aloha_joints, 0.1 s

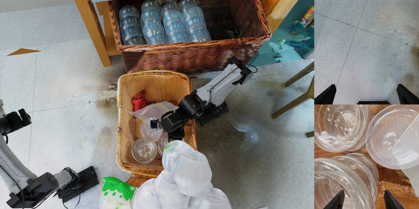R joints 97 78 65 -56 -1 37, -44 -99 170, -7 36 -93, 86 -45 -24, 61. L joints 13 77 96 -84 6 11, 274 445 309, 44 -1 -90, 0 -100 1, 95. Camera -210 61 1079, 33 -18 -92, -48 -88 0
[0.224, 1.341, 1.683, -1.467, 0.103, 0.191, 1.00, 1.698, 1.359, 1.138, -0.980, -0.026, 0.648, 0.64]

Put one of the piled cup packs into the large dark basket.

[0.224, 1.341, 1.683, -1.467, 0.103, 0.191, 1.00, 1.700, 1.355, 1.143, -0.992, -0.022, 0.642, 0.64]
